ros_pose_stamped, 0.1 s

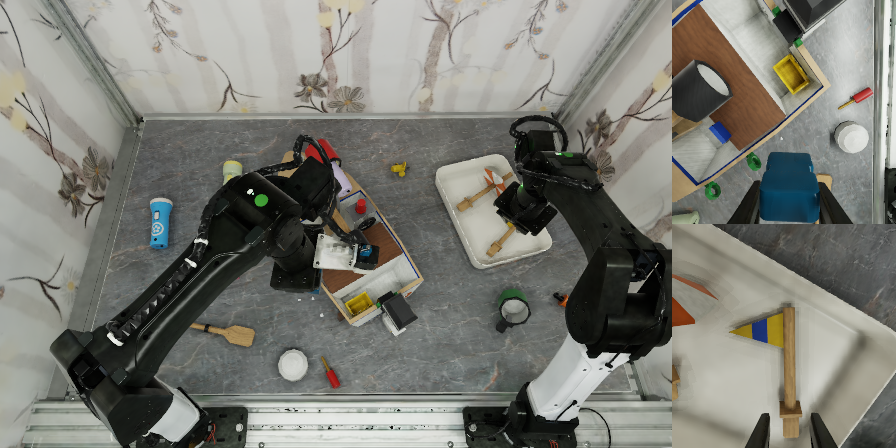R 392 -349 79, 11 -17 -98, -73 -69 4, 26. L 229 73 222, -3 -24 -97, -99 15 0, 39. Camera 2 36 858, 45 0 -89, 0 -100 0
right_pose: {position: {x: 0.3916, y: -0.3494, z: 0.0791}, orientation: {x: 0.914, y: -0.392, z: 0.086, w: 0.059}}
right_gripper: {position: 0.0260}
left_pose: {position: {x: 0.2291, y: 0.0727, z: 0.2217}, orientation: {x: 0.649, y: -0.752, z: 0.080, w: 0.089}}
left_gripper: {position: 0.0392}

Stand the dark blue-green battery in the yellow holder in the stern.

right_pose: {position: {x: 0.3914, y: -0.3494, z: 0.0792}, orientation: {x: 0.914, y: -0.392, z: 0.086, w: 0.058}}
right_gripper: {position: 0.0267}
left_pose: {position: {x: 0.2220, y: 0.0499, z: 0.2202}, orientation: {x: 0.541, y: -0.831, z: 0.074, w: 0.105}}
left_gripper: {position: 0.0000}
